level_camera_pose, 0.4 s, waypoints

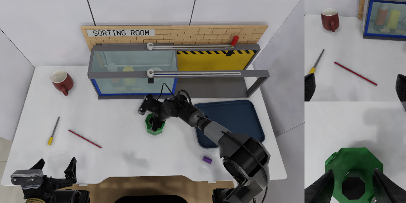R 14 776 308, -32 94 15, 41 0 91, 46. L -303 653 104, 1 49 87, 100 -6 3, 100. Camera 868, 1 89 45, 100 -1 0
R503694327468594515541500591046 L424663276501549587600494503100

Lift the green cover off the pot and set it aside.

R504695326469594514541500591045
